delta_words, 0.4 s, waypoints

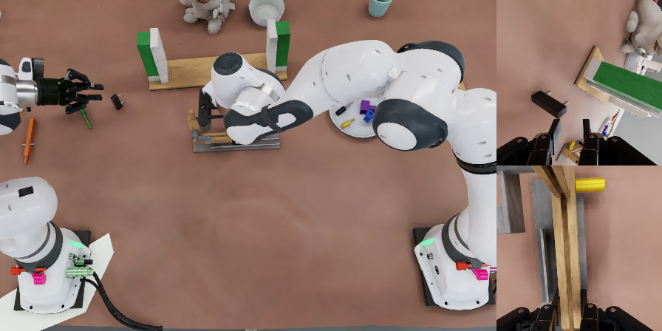R -42 1212 643, 1 100 0, -1 0 100, 24. L -450 1134 750, 82 49 31, 30 -81 50, 29. Camera 1232, -1 91 41, 100 1 0

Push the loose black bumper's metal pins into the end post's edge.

R right 0 tipaway 0 close 24 L right 2 up 1 near 8 tipnear 17 ccw 19 tipright 4 open 1
